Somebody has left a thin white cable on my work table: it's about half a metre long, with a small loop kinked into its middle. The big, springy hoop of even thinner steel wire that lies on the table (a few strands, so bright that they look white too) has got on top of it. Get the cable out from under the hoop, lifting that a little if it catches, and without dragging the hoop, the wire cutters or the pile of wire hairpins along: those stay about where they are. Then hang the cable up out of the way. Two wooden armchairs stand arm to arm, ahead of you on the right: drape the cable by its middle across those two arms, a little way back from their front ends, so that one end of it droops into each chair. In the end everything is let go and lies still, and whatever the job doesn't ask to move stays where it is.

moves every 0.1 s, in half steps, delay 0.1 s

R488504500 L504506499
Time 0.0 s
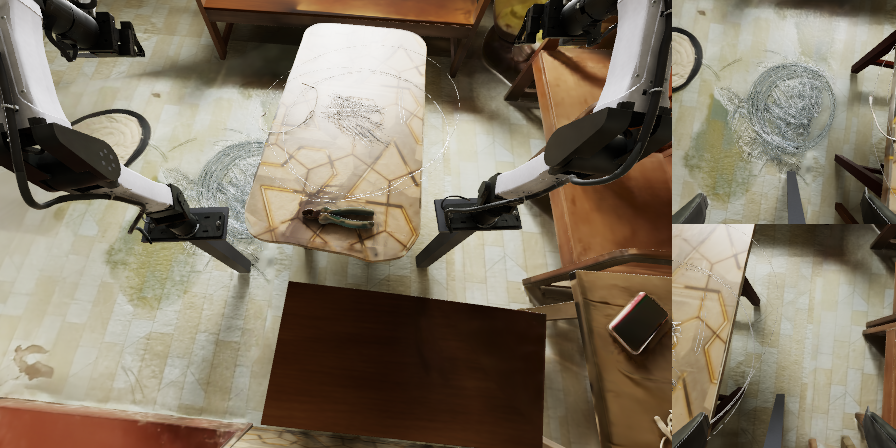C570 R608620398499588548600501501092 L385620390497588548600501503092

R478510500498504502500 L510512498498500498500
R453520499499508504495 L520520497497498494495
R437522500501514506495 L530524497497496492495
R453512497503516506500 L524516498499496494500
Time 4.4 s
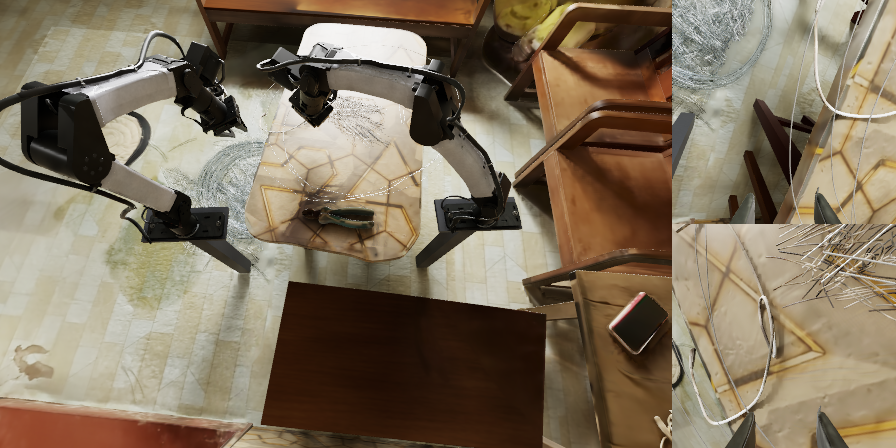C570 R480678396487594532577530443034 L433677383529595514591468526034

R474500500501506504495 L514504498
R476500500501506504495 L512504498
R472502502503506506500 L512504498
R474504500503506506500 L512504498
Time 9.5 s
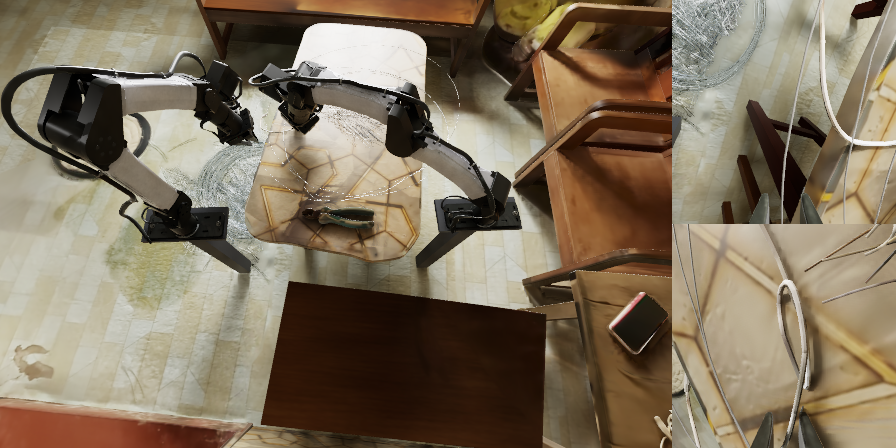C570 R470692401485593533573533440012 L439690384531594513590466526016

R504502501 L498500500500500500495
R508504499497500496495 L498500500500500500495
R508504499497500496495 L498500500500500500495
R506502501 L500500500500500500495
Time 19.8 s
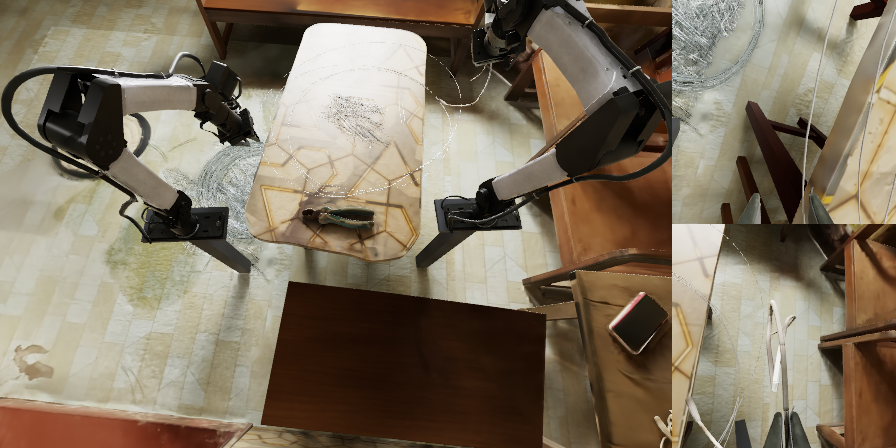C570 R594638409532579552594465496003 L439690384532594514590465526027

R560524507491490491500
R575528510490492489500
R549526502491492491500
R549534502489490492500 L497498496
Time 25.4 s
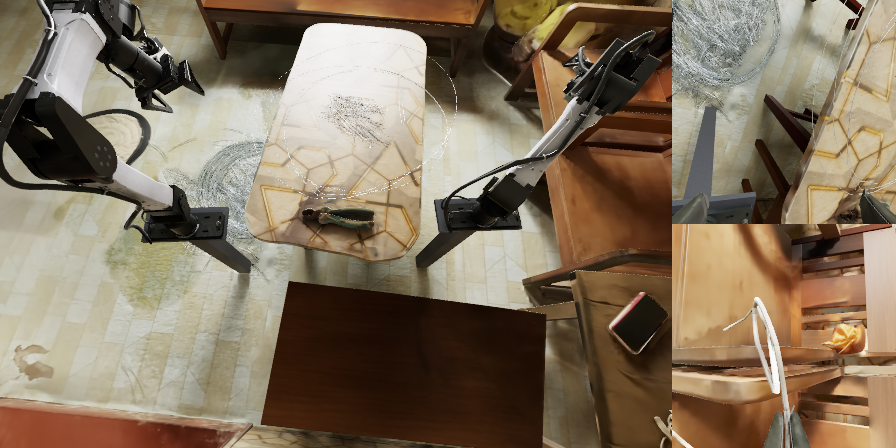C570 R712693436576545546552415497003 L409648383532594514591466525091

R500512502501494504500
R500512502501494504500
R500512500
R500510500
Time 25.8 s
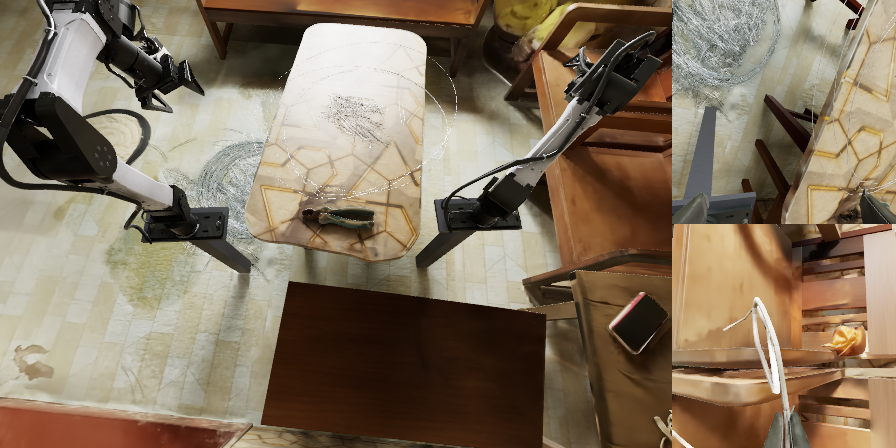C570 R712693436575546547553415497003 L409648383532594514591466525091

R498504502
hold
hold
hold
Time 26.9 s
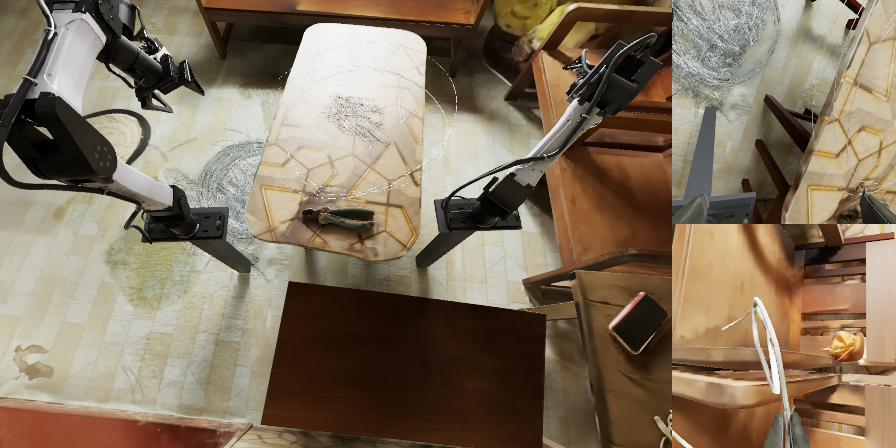C570 R715694436575545549550413504003 L409648383532594514591466525091

R543510489475486484500
R551514490477488483500
R562518492481492485500
R568522493486494486500
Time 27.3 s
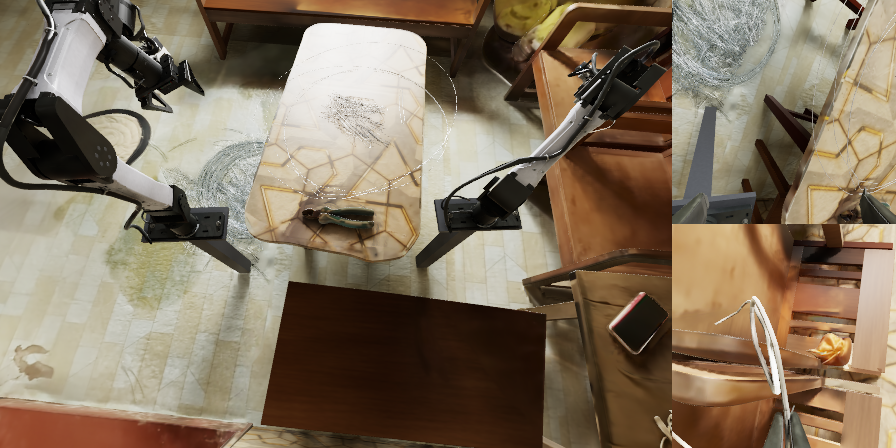C570 R723695434576544548542410515003 L409648383532594514591466525091

R574522494490496489500
R574522494494498491500
R570522497497498492500
R563522500497498494500
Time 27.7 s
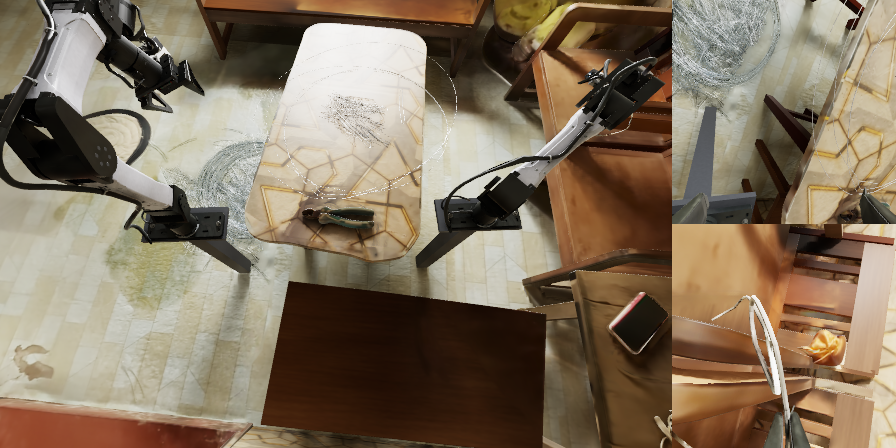C570 R736698434579540547536409519003 L409648383532594514591466525091

R553524502
R547522503
R543522503
R541520504
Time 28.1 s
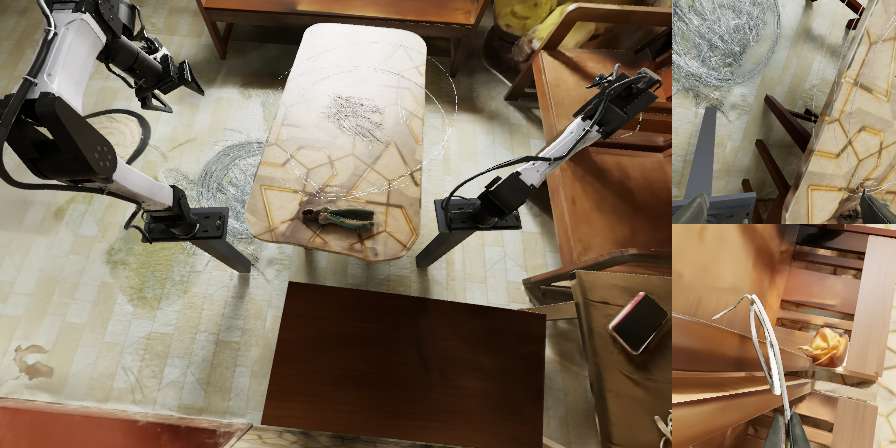C570 R746702434579540547534408520003 L409648383531594514591466525091

R527516502
R523514502
R523514502
R525512502
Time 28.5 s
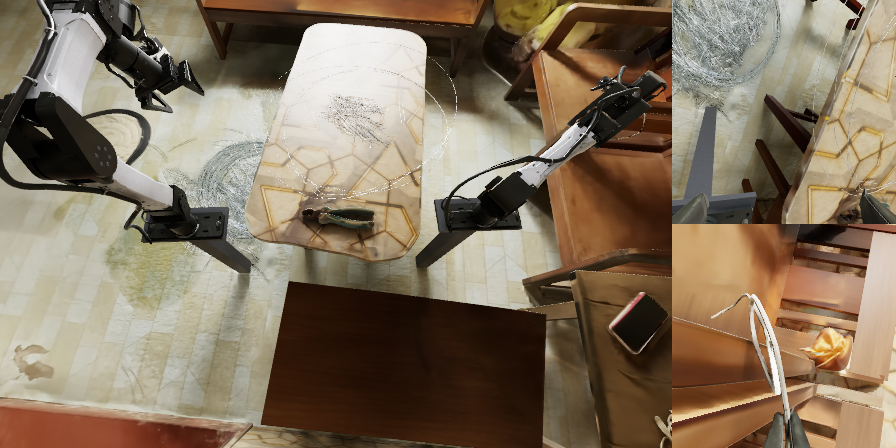C570 R751704435579539547534408520003 L409648383531594514591466525091

R518514497
R516512497
R514510500
R514510500
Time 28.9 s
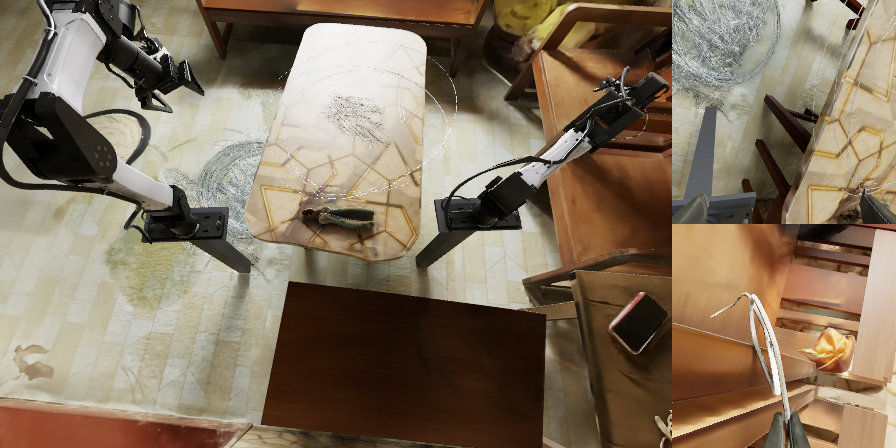C570 R755706435579539547534408520003 L409648383531594514591466525091

R514512498
R514512498
R512512496
R508508497
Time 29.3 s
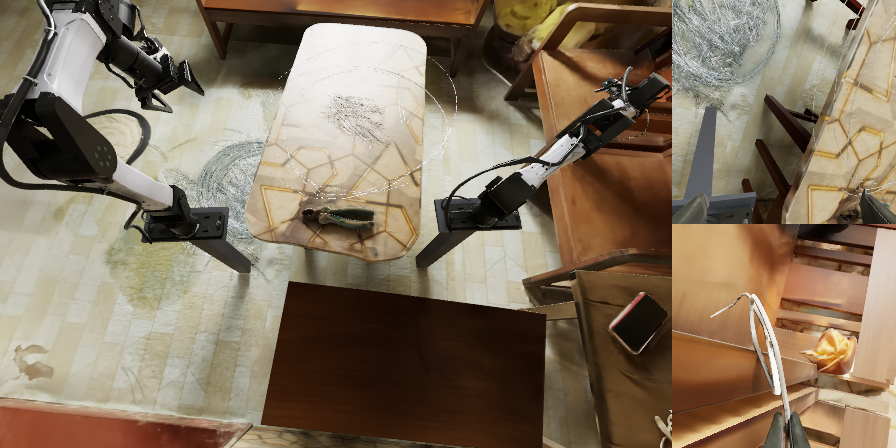C570 R757707435579540547534408520003 L409648383531594514591466525091

R504506497
hold
R502504498
R500506498
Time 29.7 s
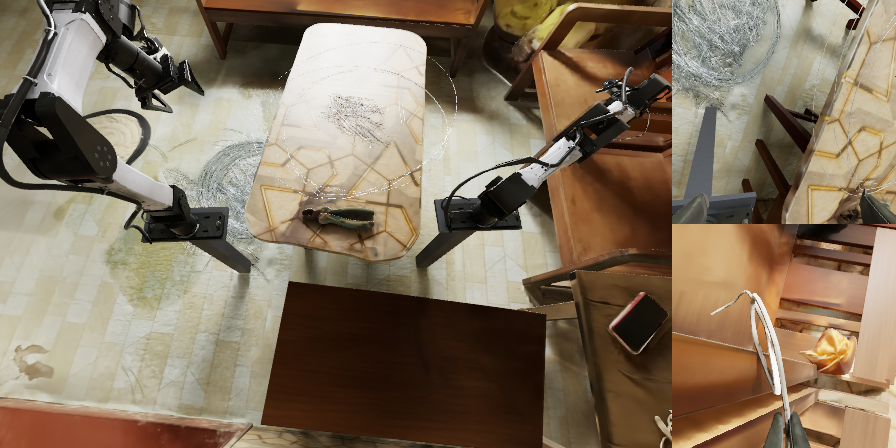C570 R758707435579539548534408520003 L409648383531594514591466525091

R499508496
R499508496
R499508496
R500508498
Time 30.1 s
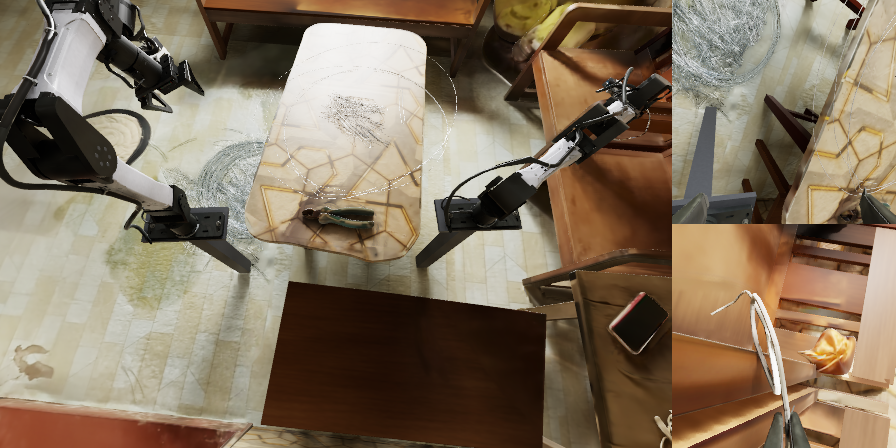C570 R758707435579539548533408520003 L409648383531594514591466525091

R498508498
R498506500
hold
hold
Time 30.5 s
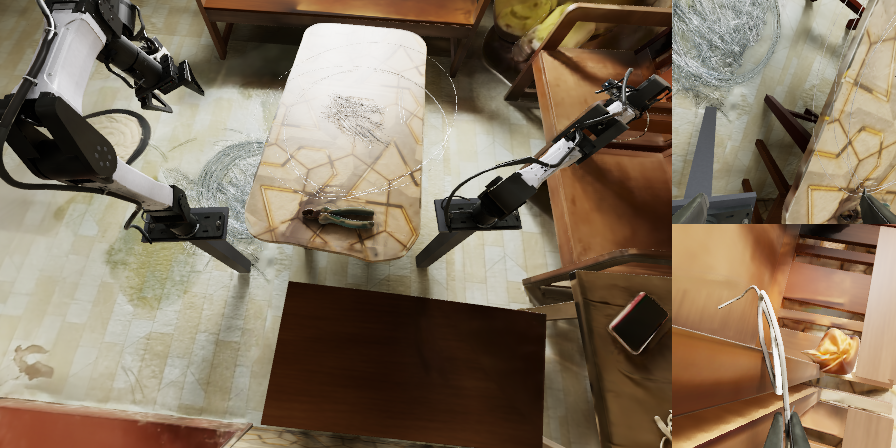C570 R758708435579540547534408520003 L409648383531594514591466525091

hold
R500500500500500500520
R500500500500500500520
R500500500500500500510
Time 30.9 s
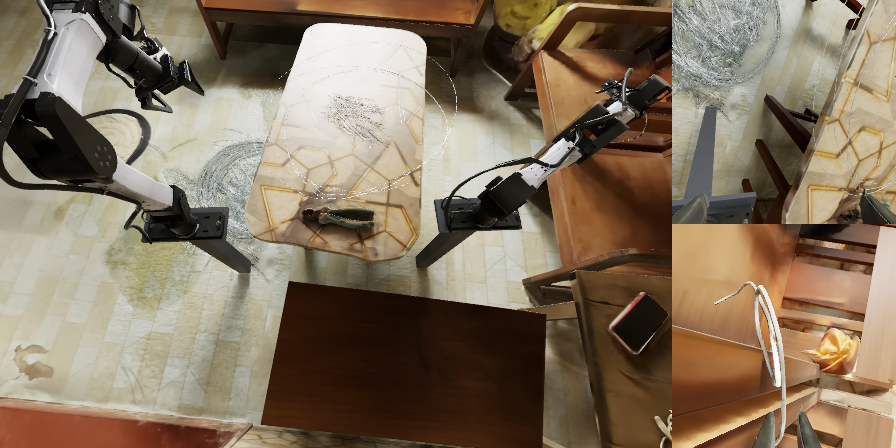C570 R758708435579540547534408520017 L409648383531594514591466525091

hold
hold
hold
R496496499
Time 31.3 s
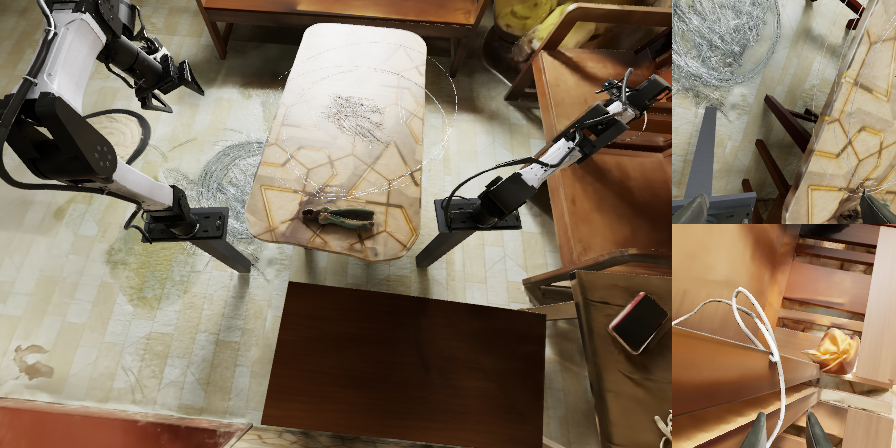C570 R758708435579540547534408520022 L409648383531594514591466525091

R491494495
R482478491
R475460486
R465450481
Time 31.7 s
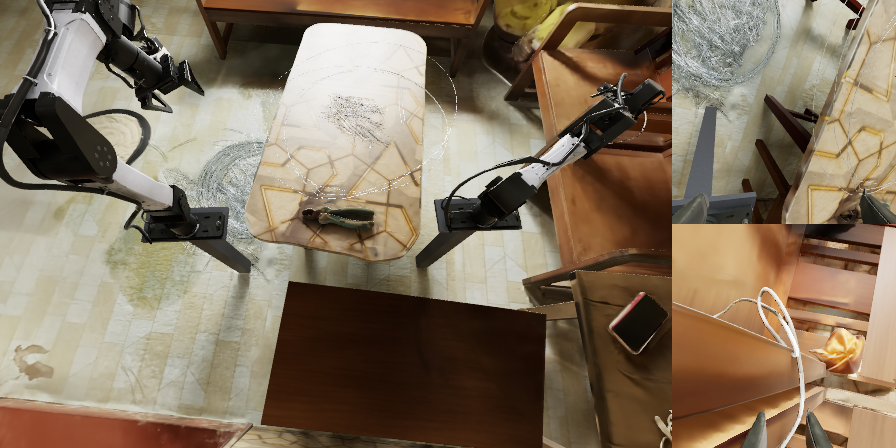C570 R755711433578540547535409521022 L409648383531594514591466525091

R458438478
R447428482504502497513
R439414487505502495513
R457418497505502493506
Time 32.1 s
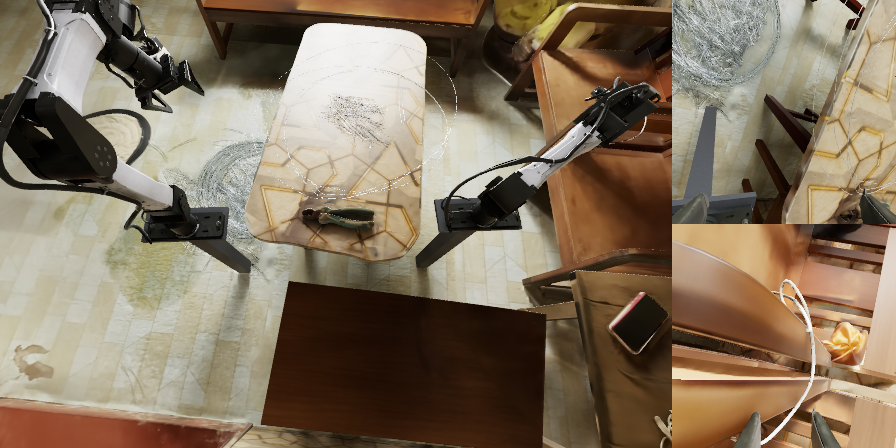C570 R746709427577543547537410523031 L409648383531594514591466525091

R454416503505502493519
R442416507507502493519
R438416508507502493508
R437410510507504493520
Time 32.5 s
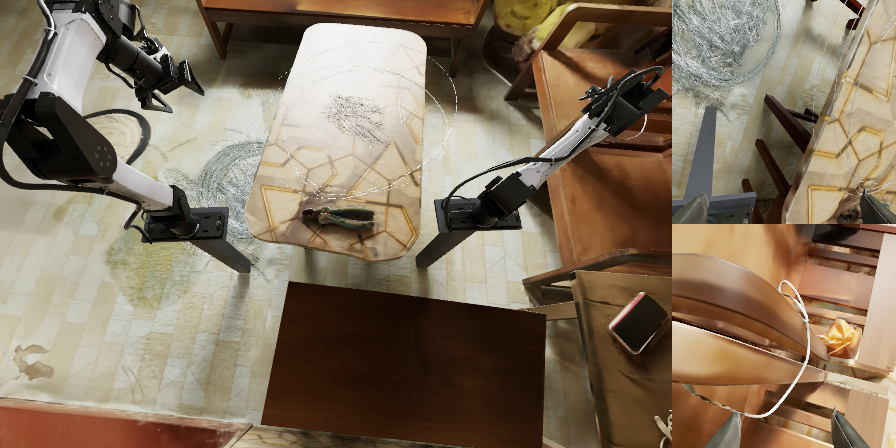C570 R737705425577544547536410524053 L409648383531594514591466525091

R438410508507504493520
R442414505509506494509
R462424506509506494500
R470430505509506494514
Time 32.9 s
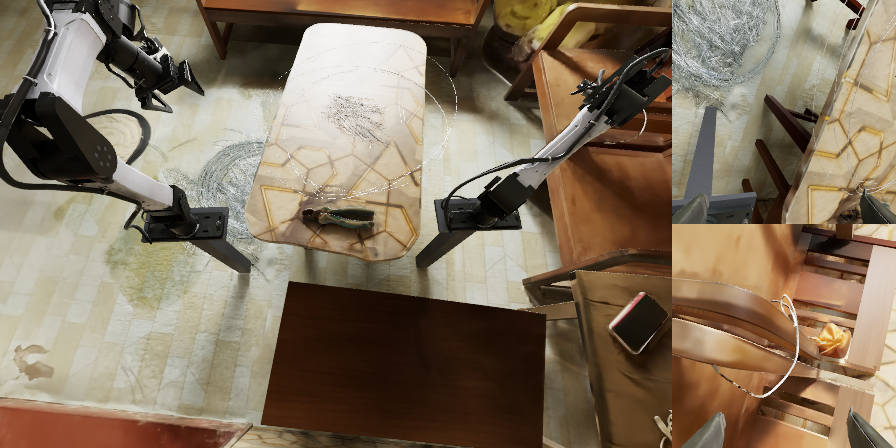C570 R726698425577543547536410525072 L409648383531594514591466525091

R472436504509506494514
R472438504509504494506
R475438508509504494500
R479440509509504494500
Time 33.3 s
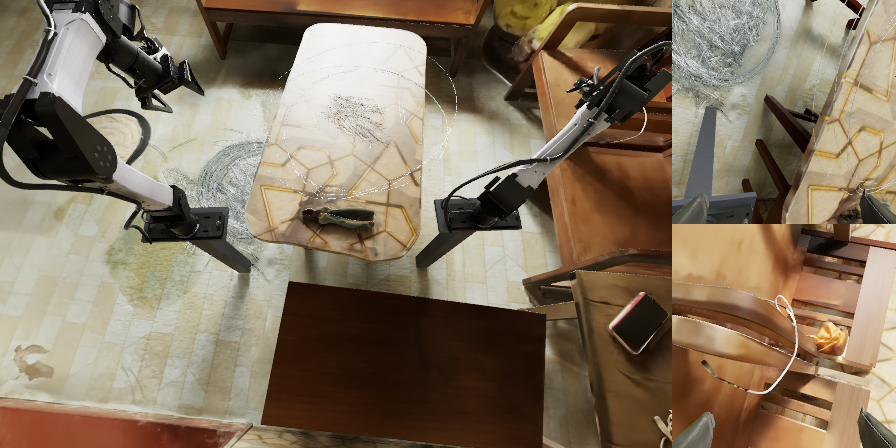C570 R721696424577544547536410524085 L409648383531594514591466525091

R485442508509504492500
R487444508509504492506
R485444508509504494506
R485444508509504494500
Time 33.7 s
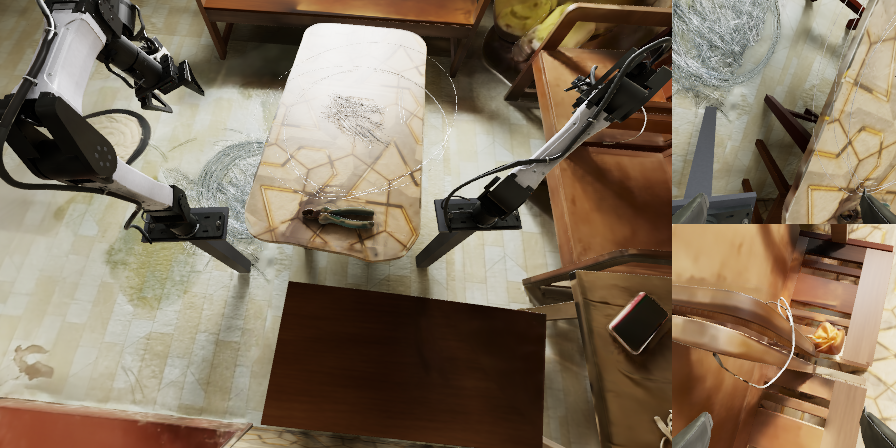C570 R719694423577543547536410524089 L409648383531594514591466525091

R485442510509504494500
R491446509509504494500
R495450509509504494500
R499454508509504494500
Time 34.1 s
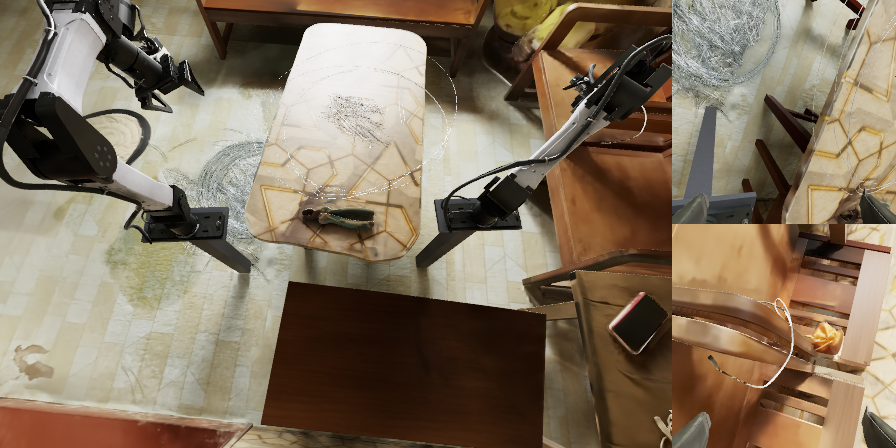C570 R717693424577543547536410524091 L409648383531594514591466525091

R499454508509504494500
R499452508509504494500
R499454508509504494500
R499458508507504495500
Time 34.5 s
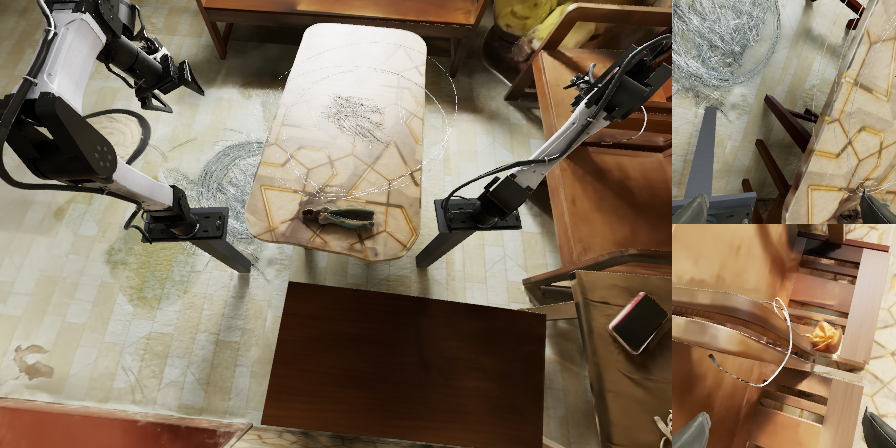C570 R717691424578542547535409523091 L409648383531594514591466525091

R499476506
R500492502
hold
hold
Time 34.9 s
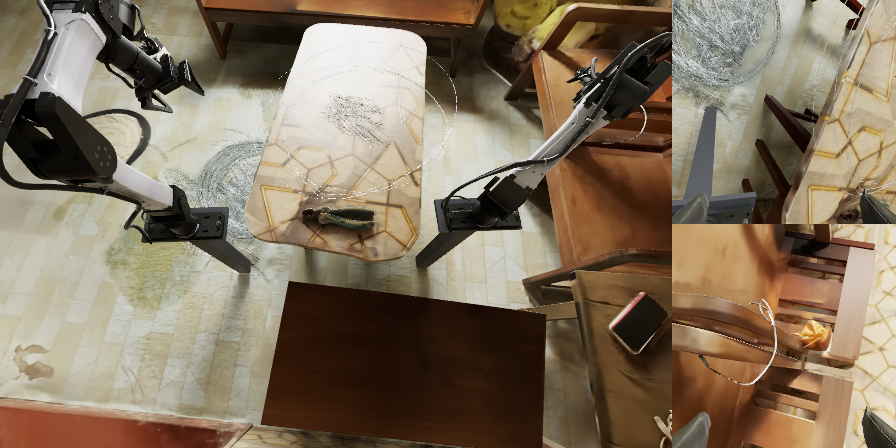C570 R717686425579539547534408520091 L409648383531594514591466525091

hold
hold
hold
hold
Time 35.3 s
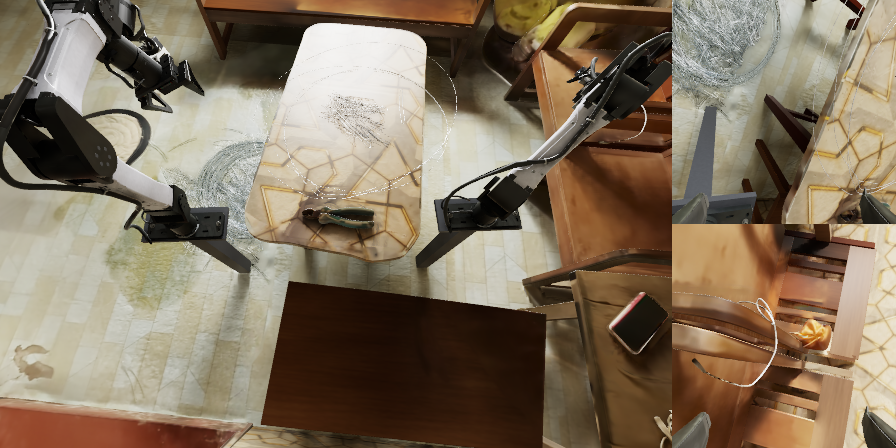C570 R717686425579539546534408520091 L409648383531594514591466525091

hold
hold
hold
hold
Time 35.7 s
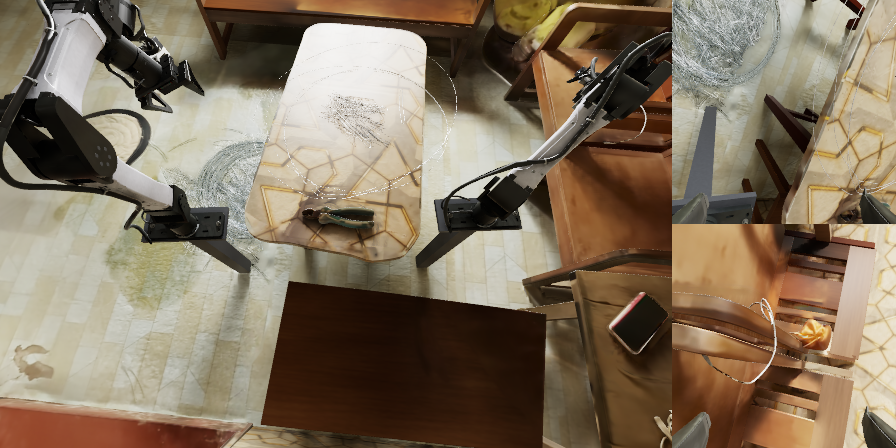C570 R717686425579539546534408520091 L409648383531594514591466525091

hold
hold
hold
hold
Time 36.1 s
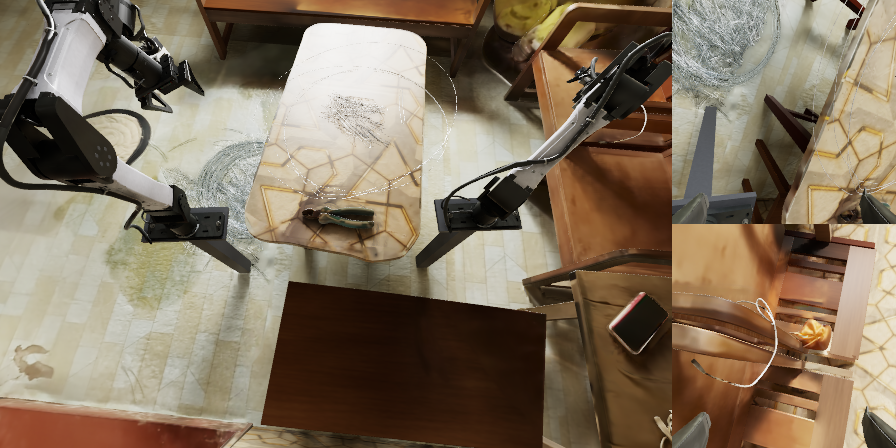C570 R717686425579539546534408520091 L409648383531594514591466525091

hold
hold
hold
hold
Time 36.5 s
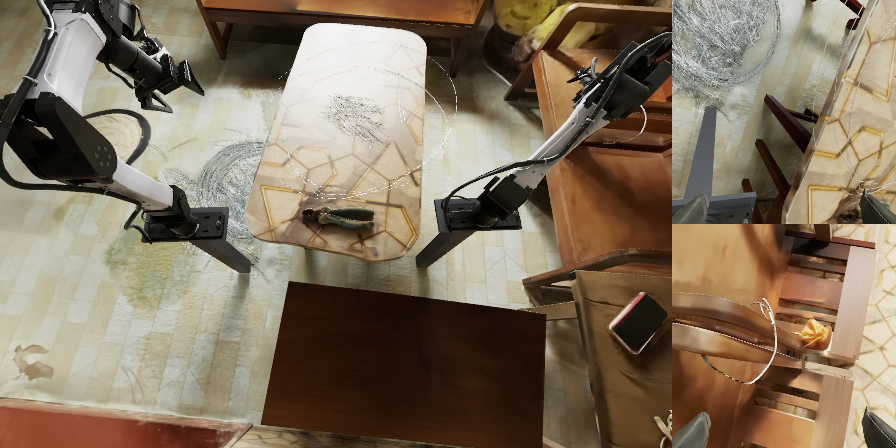C570 R717687425579539546534408520091 L409648383531594514591466525091

hold
hold
hold
hold
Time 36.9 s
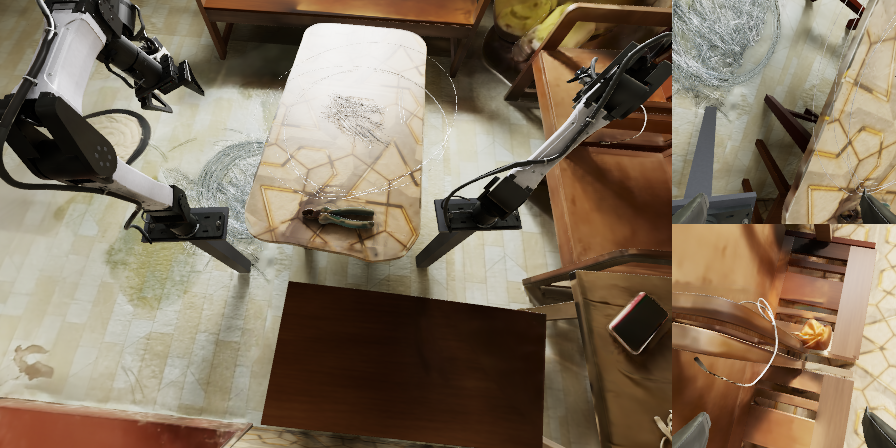C570 R717687425579539546534408520091 L409648383531594514591466525091

hold
hold
hold
hold
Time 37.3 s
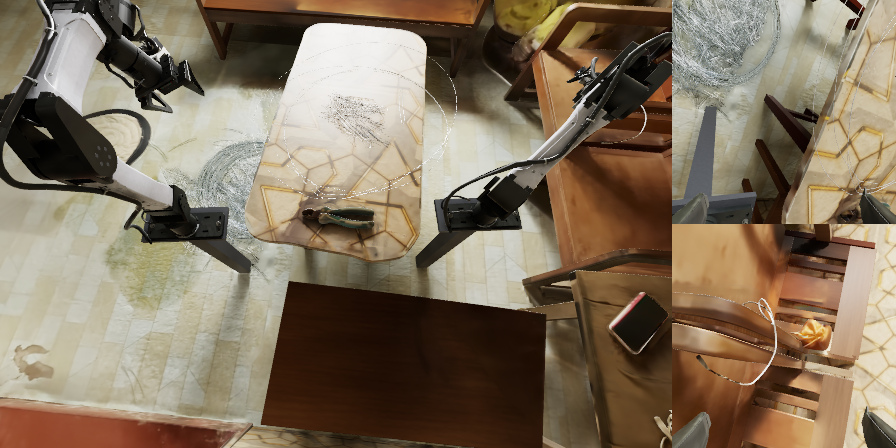C570 R717686425579539546534408520091 L409648383531594514591466525091

hold
hold
hold
hold
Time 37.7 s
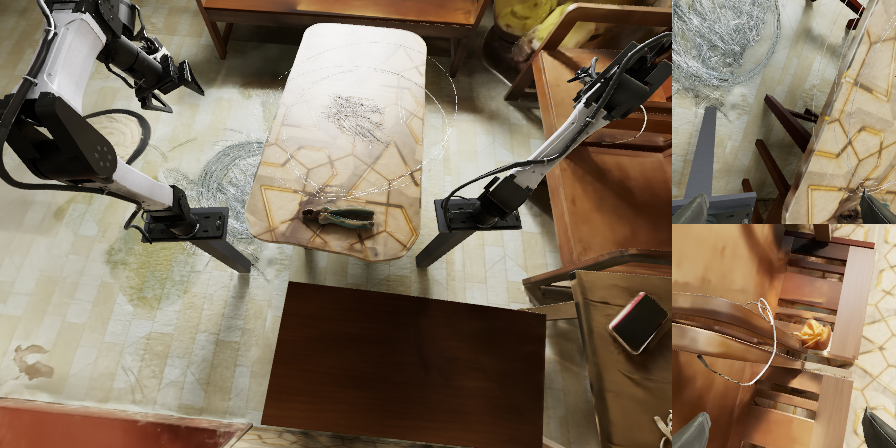C570 R717686425579539547534408520091 L409648383531594514591466525091

hold
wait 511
R502504498503500504500
R502506498507502505500
R503512495514506510495
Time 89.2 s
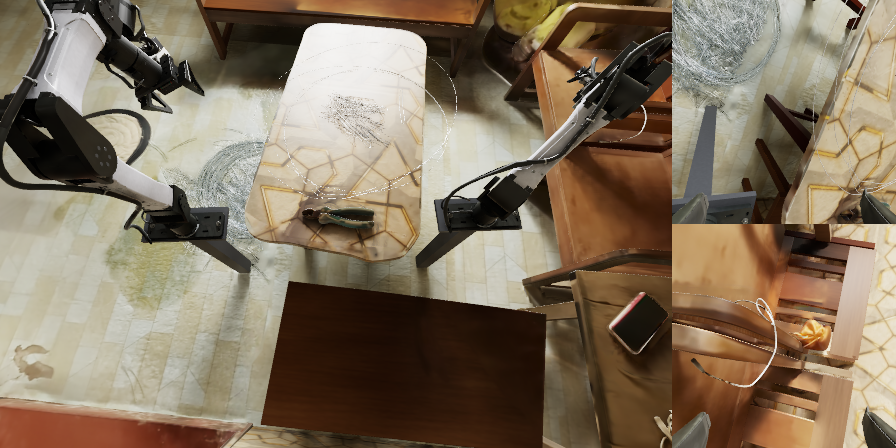C570 R717686425579539547534408520091 L409648383531594513591466526092

R505518493523510515495
R508528487530516522492
R511538482537518529492
R514544475540522532492
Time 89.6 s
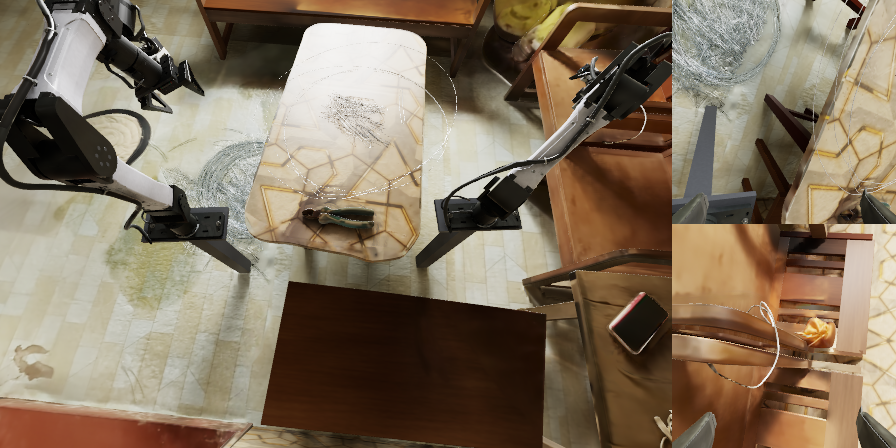C570 R717687425579539547540409509082 L409648383531594513591466526092

R514544475542522532492
R515540477544522532492
R513542478544522532492
R513542478544522533492
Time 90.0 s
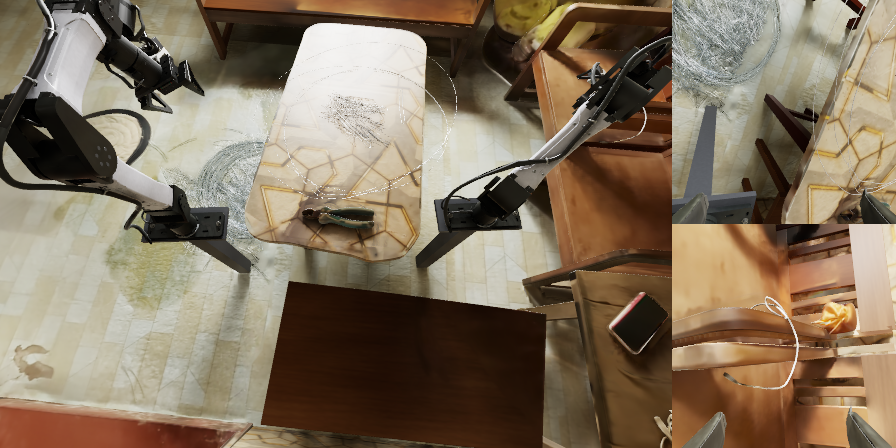C570 R719692422579541546552415487070 L409648383531594513591466526092

R513542478546522533492
R513542480546524533492
R513542480546524533492
R513540480545522531492
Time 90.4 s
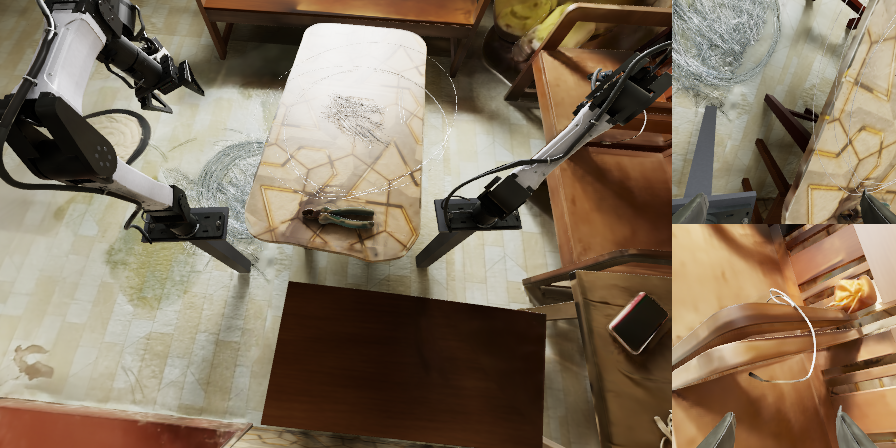C570 R721698419578544545561429465057 L409648383531594513591466526092

R515536479545522531492
R515534479545522531492
R515534481545522531492
R516534483545522531492
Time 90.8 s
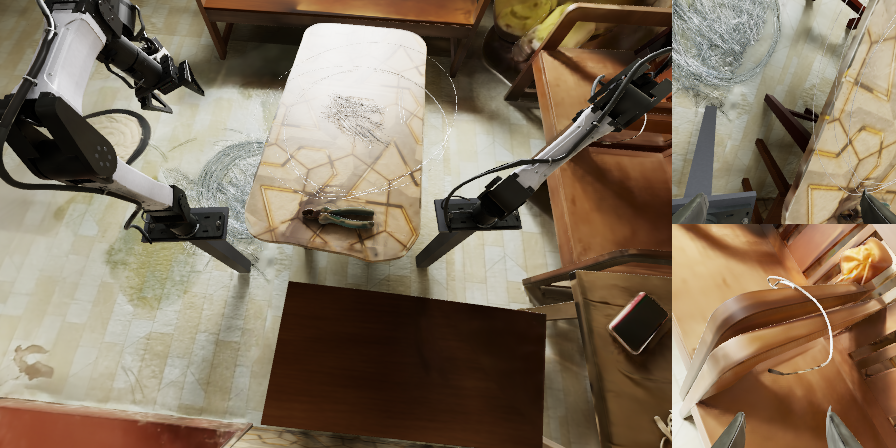C570 R722703415576546545565447445045 L409648383531594513591466526092

R516534483545524531492
R520530485547524529492
R522524486547524529492
R524524486547522529492
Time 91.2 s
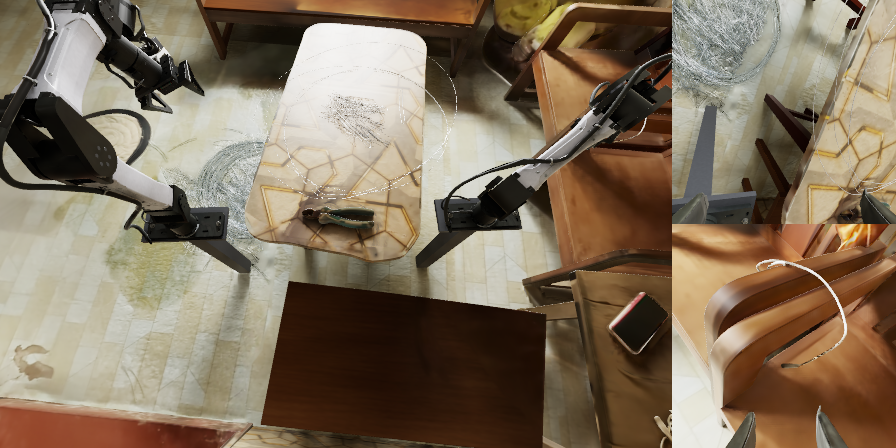C570 R723709413575548546563470429033 L409648383531594513591466526092

R524524486547522529492
R531530489547522529492
R537536492547524529492
R551544500547524529492
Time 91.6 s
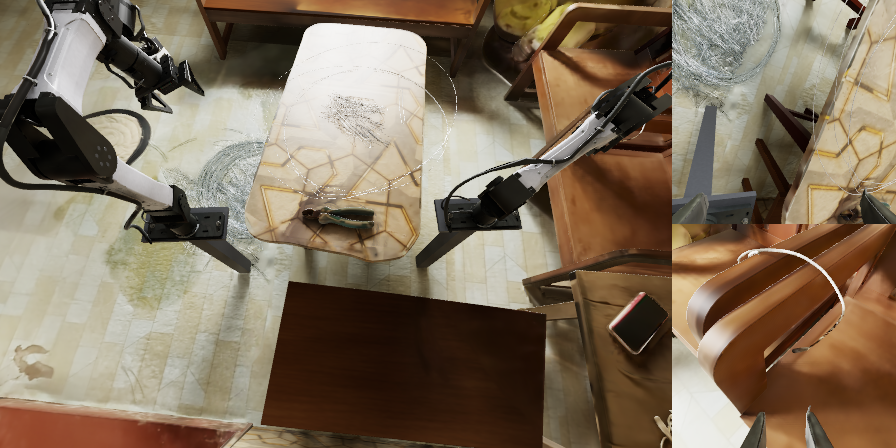C570 R726714410573549547557495418020 L409648383531594513591466526092

R561550502547522529492
R563552504543520528493
R555552501537518527494
R545544503532516523495
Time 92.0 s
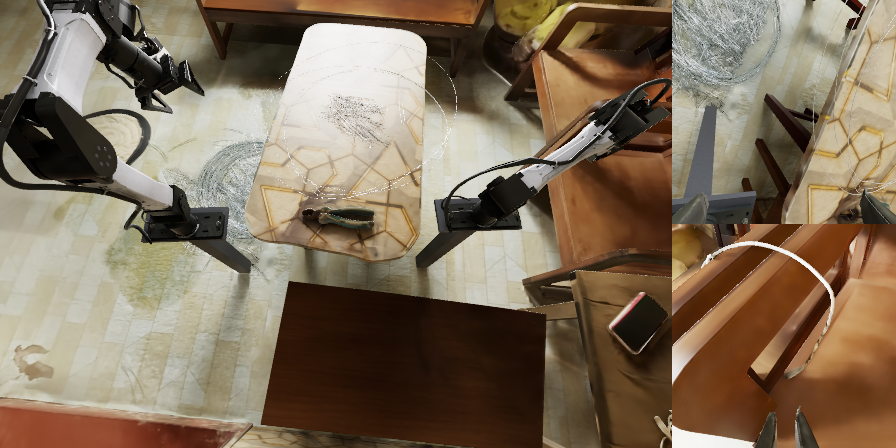C570 R735722411572549549546519413008 L409648383531594513591466526092

R531526503523510517495
R526520500520508513500
R526518500518508509500
R528524498516508510500
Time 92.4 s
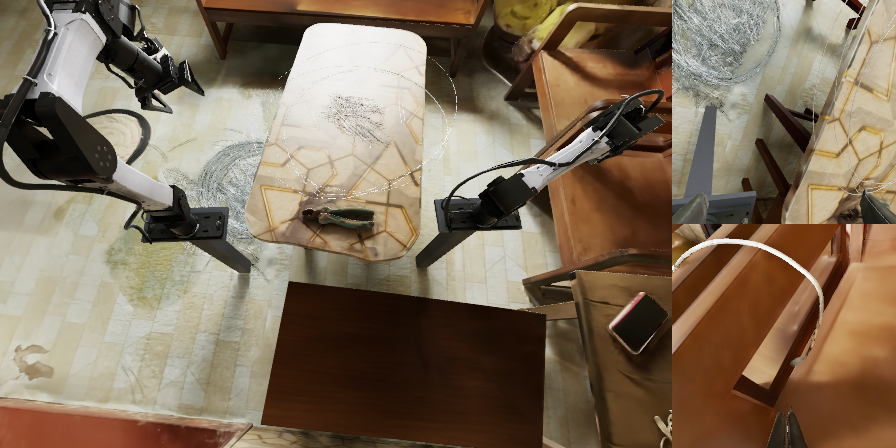C570 R740726412572548551539532414000 L409648383531594513591466526092

R521528495512508510500
R519524493510506511500
R517516493509504509500
R519514495509504507500
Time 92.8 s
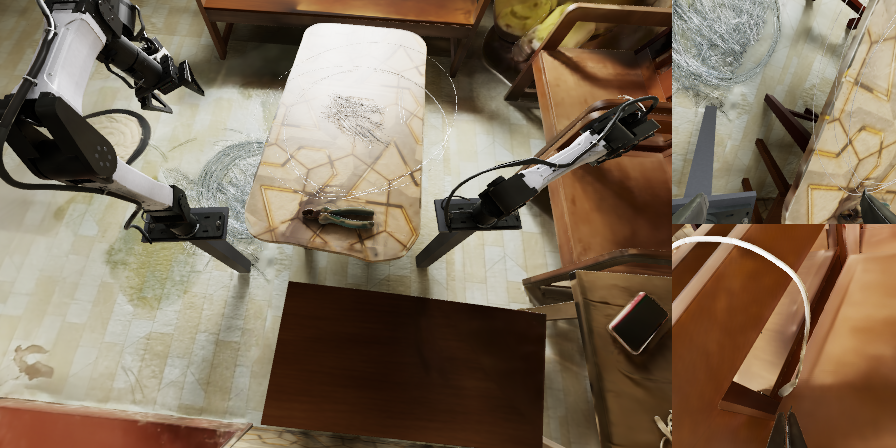C570 R743729413571549551535538414000 L409648383531594513591466526092

R519516495509506507500
R517520495509506507500
R511518492507504505500
R509514491505502503500
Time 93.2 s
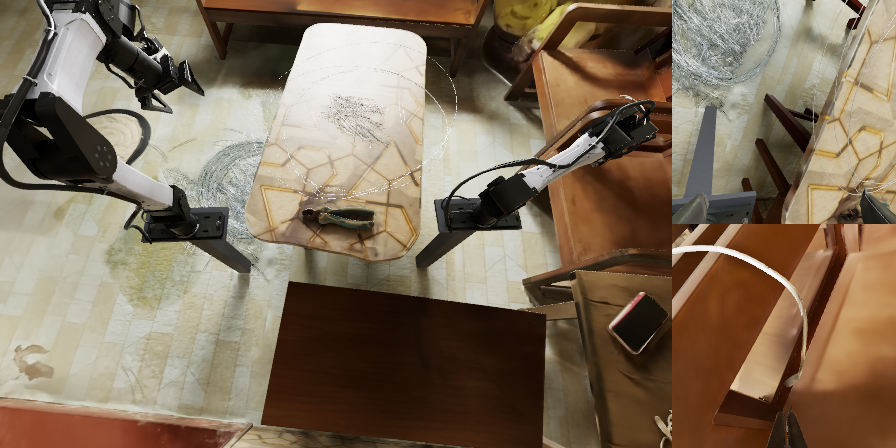C570 R745730413571548551532542415000 L409648383531594513591466526092

R509510491
R509506492
R507506493
R507508493
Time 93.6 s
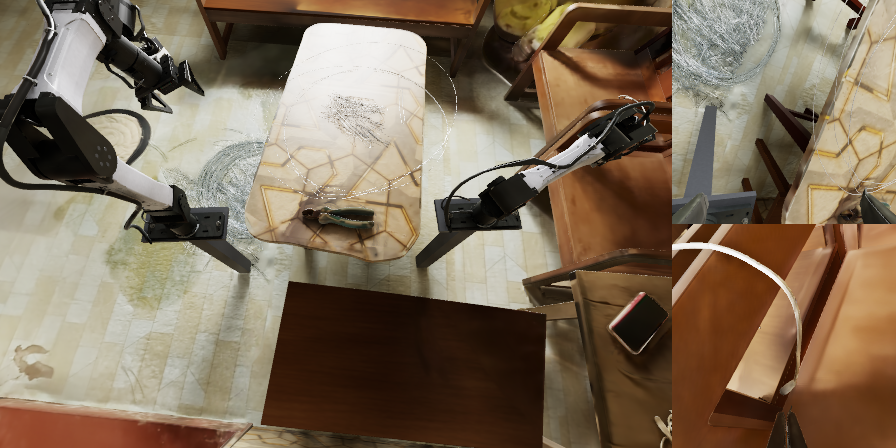C570 R745731413571548552532543416000 L409648383531594513591466526092

R505508493
R503506495
hold
hold
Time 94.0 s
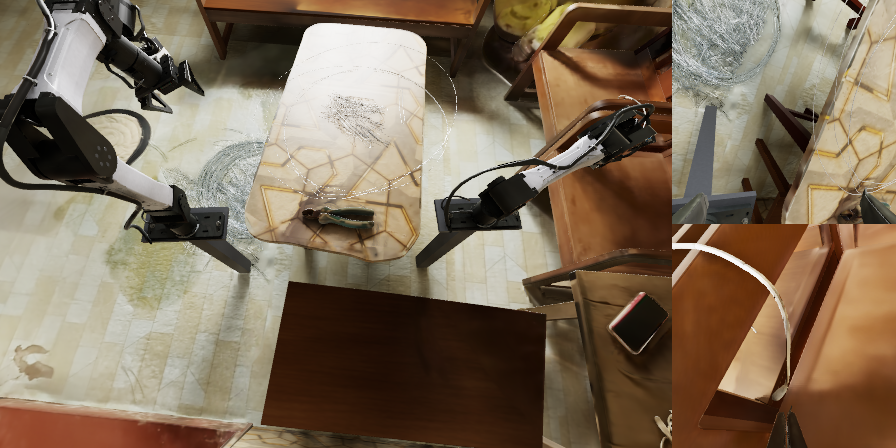C570 R746732412571548551531544416000 L409648383531594513591466526092

hold
hold
hold
hold
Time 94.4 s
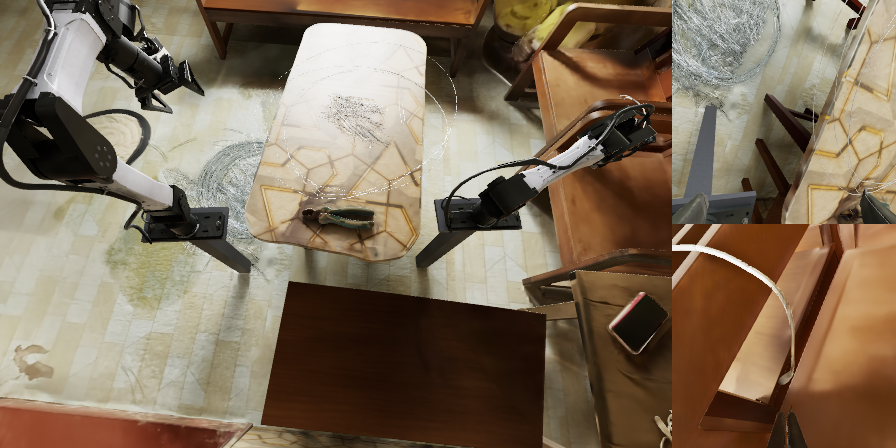C570 R746732412571548552531544416000 L409648383531594513591466526092

hold
hold
hold
hold
